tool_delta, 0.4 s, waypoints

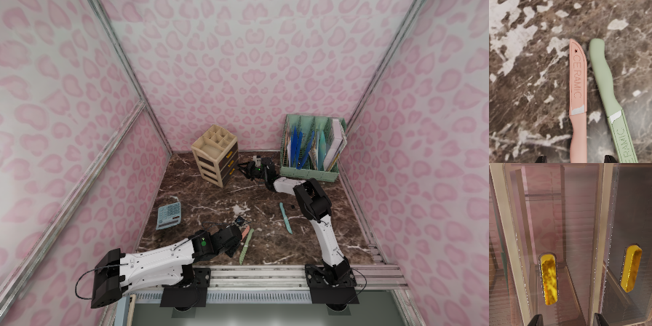R -41 772 600, -86 19 47, 16 98 -11, 33. L -64 804 226, 31 86 40, 78 0 -62, 38. Camera 898, -2 77 63, 100 2 0

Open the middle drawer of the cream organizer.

R503491547499502502501 L473504564498498500501
